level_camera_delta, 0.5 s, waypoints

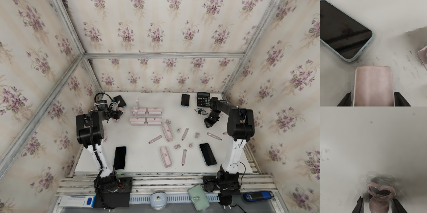R 379 859 524, 2 100 -2, 75 0 66, 34. L -318 833 624, 24 70 67, 94 0 -34, 51. Camera 875, 1 77 63, 100 -1 0

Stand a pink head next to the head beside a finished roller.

R490436501505503503501 L505498499499502499489
